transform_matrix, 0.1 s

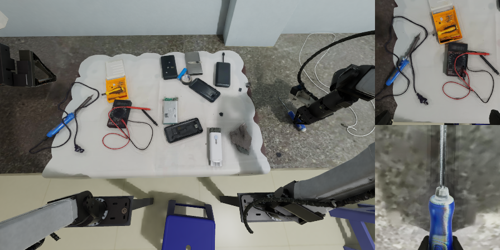R 298 -453 22, 6 4 -100, 34 -94 -1, 21. L 276 330 307, 48 1 -88, 0 -100 -1, 93. Camera 42 -6 552, 42 -1 -91, -2 -100 0
right matrix: 0.940 0.337 0.060 0.298 0.335 -0.942 0.037 -0.453 0.069 -0.015 -0.998 0.022; gripper: 0.021
left matrix: 0.878 0.004 0.479 0.276 -0.003 -1.000 0.014 0.330 0.479 -0.014 -0.878 0.307; gripper: 0.093

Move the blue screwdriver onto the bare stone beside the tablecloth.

right matrix: 0.931 0.353 0.094 0.301 0.351 -0.936 0.038 -0.453 0.101 -0.003 -0.995 0.020; gripper: 0.015
